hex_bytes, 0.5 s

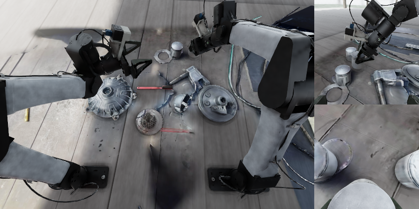R 178 483 506, -29 78 55, 88 -1 48, 57. L -54 360 352, 90 8 44, 44 -3 -90, 91. Camera 548, -1 92 39, 100 1 0

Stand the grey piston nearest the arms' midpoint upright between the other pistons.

7EE800821802810802CFB8057FB7FF80080080000C
